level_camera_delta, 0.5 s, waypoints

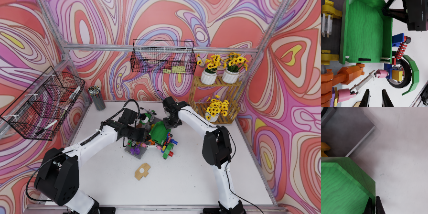R 78 728 534, -9 96 26, 96 1 29, 4. L -51 675 419, 62 75 23, 77 -53 -37, 14. Camera 818, 2 72 70, 100 -2 0

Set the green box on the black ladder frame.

R500510500500500500496 L500500500500500500501
